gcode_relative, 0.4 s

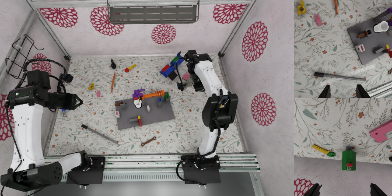R 393 -333 157, 4 -45 -89, 99 14 -3, 59. L 254 296 267, 35 -29 -89, -23 -95 22, 34. Camera -42 -35 905, 44 1 -90, -1 -100 -2

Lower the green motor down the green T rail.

T1 G91 G1 X23.9 Y-41.5 Z-23.1 A-5.8 B-2.3 C0.1 S60.0
T2 G91 G1 X0.0 Y0.0 Z0.0 A0.0 B0.0 C0.0 S34.0
